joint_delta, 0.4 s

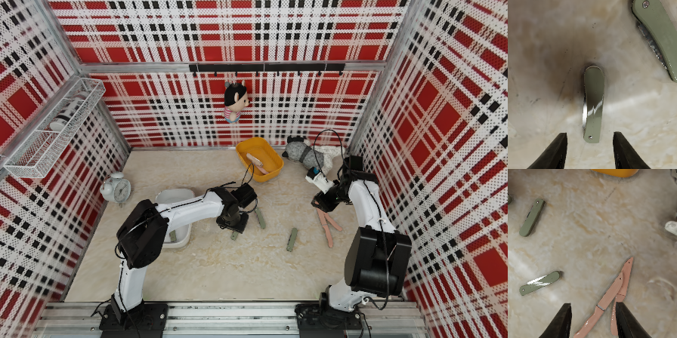R joints -12 90 72 -54 -24 -52, 347 -307 158, 35 35 -87, 70 -71 -1, 42. L joints -48 119 89 -51 -6 -28, 296 1 53, 16 -4 -99, -33 -94 -1, 42. Camera -120 -73 902, 64 0 -77, 0 -100 0

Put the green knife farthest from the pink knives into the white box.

R500500498500500500501 L500513493520503499501
